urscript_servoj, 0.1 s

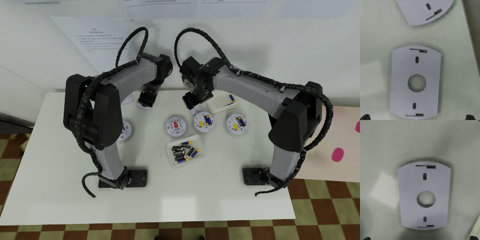R joints 42 125 104 -63 1 11, 332 -9 68, 9 6 -99, 52 -85 0, 79. L joints -23 118 89 -66 -23 -101, 362 224 62, 8 40 -91, 97 -24 -2, 79. Camera 45 73 627, 34 -1 -94, -1 -100 1
servoj([0.7411, 2.1796, 1.8136, -1.0945, 0.0156, 0.1919]) # right
rq_move(38) # right
servoj([-0.4092, 2.0556, 1.5495, -1.1561, -0.4061, -1.7560]) # left
rq_move(38) # left

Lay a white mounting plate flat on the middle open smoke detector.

servoj([0.7332, 2.2227, 1.8018, -1.0493, 0.0191, 0.1827]) # right
rq_move(36) # right
servoj([-0.3835, 2.0350, 1.4665, -1.0713, -0.4106, -1.7049]) # left
rq_move(37) # left
